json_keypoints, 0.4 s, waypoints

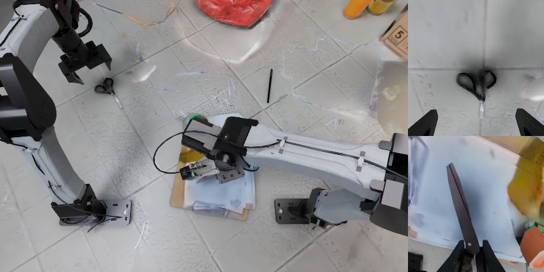R 119 -57 74, 0 0 -100, 95 31 0, 24. L 421 343 79, 0 0 -100, 56 -83 0, 92. Camera -3 -5 705, 32 0 -95, -1 -100 0
{"right": {"points": [118.8, -57.0, 193.5, 97.8, -63.3, 73.6, 139.4, -49.8, 73.5]}, "left": {"points": [420.9, 343.7, 198.8, 451.9, 296.6, 78.9, 389.4, 389.8, 78.6]}}

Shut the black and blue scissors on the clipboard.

{"right": {"points": [114.8, -54.7, 182.5, 99.5, -63.1, 62.6, 129.2, -48.1, 62.4]}, "left": {"points": [420.9, 343.9, 198.8, 452.0, 296.6, 79.0, 389.5, 389.8, 78.6]}}
